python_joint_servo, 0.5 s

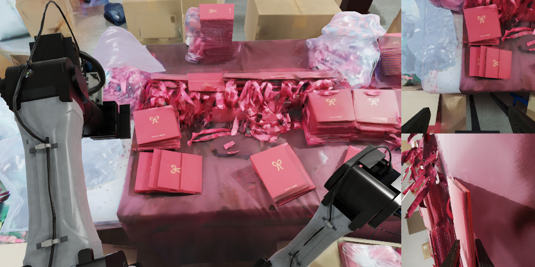R joints -57 119 43 48 -12 84, 290 -522 32, 65 -61 -45, -32 32 -89, 19. L joints 13 77 98 -84 6 10, 274 187 321, 47 0 -88, 3 -100 1, 92. Camera -114 1 749, 65 -3 -76, -5 -100 0
right.servo_j([-0.994, 2.069, 0.754, 0.834, -0.216, 1.469])
right.gripper.move(0.019)
left.servo_j([0.235, 1.339, 1.718, -1.467, 0.110, 0.178])
left.gripper.move(0.092)

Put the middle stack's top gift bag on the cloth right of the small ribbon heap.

right.servo_j([-1.031, 1.813, 0.580, 0.728, -0.252, 1.450])
right.gripper.move(0.032)
